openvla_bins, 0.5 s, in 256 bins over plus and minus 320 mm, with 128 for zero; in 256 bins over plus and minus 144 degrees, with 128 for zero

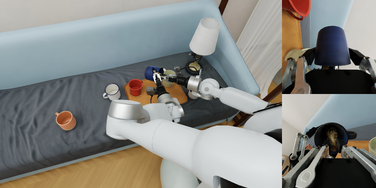R 99 -111 1006, -85 -27 46, 51 -19 84, 21. L 77 -121 1011, -23 -75 62, -22 -58 -78, 88. Camera 974, 0 -55 -84

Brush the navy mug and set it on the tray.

128 128 128 168 140 106 0 128 128 128 128 128 128 123
